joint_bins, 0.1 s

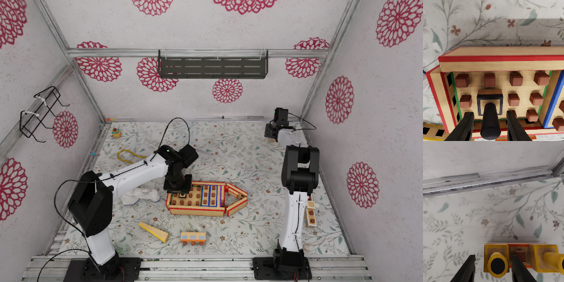R joints -6 133 103 -17 4 3, 603 -373 69, 68 -12 -72, -18 -98 0, 43. L joints -41 106 82 -63 2 -38, 262 66 88, 3 -5 -100, -6 -100 5, 38. Camera -130 -65 890, 63 1 -77, 0 -100 -1

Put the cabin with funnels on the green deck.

128 128 128 128 128 128 117 128 128 129 127 128 128 108
